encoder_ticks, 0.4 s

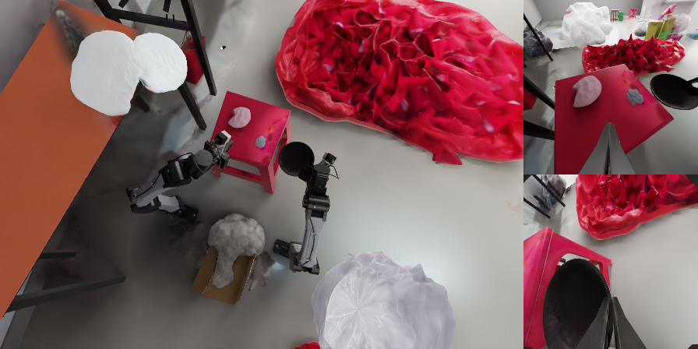R joints 11 79 106 -68 -2 27, 340 -233 383, 72 20 -67, -10 -92 -38, 6. L joints -49 81 116 -59 -24 -11, 287 87 477, 86 -35 -38, -38 -93 -1, 0. Camera -24 -149 1514, 22 8 -97, 34 -94 0
2177,2951,3253,1276,2020,2358,6,1490,2970,3365,1375,1772,1919,0

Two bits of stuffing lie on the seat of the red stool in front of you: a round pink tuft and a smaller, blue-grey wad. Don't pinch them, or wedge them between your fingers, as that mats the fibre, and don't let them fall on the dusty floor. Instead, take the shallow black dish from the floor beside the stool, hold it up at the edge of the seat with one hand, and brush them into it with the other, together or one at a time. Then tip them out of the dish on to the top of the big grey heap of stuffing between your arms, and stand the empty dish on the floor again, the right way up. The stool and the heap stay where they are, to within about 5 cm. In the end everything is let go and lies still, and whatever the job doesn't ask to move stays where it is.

2174,2947,3271,1257,2014,2374,0,1490,2970,3365,1375,1772,1919,0
